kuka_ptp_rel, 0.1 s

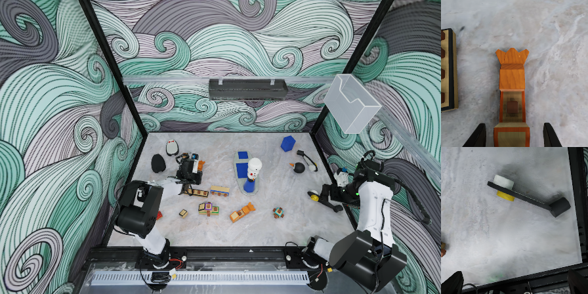R joints -33 67 62 -75 -4 -18, 183 -410 161, 20 -3 -98, -27 -96 -2, 95. L joints -16 94 42 6 -3 -3, 387 194 46, 68 -15 -72, -21 -98 0, 53. Camera -138 68 869, 66 -1 -75, 0 -100 0

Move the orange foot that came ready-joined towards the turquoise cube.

R: PTP_REL {A1 -0.09, A2 -0.13, A3 -0.06, A4 0.00, A5 -0.02, A6 -0.09}
R: GRIP(95.1)
L: PTP_REL {A1 0.09, A2 1.28, A3 0.25, A4 1.00, A5 0.17, A6 0.11}
L: GRIP(53.8)
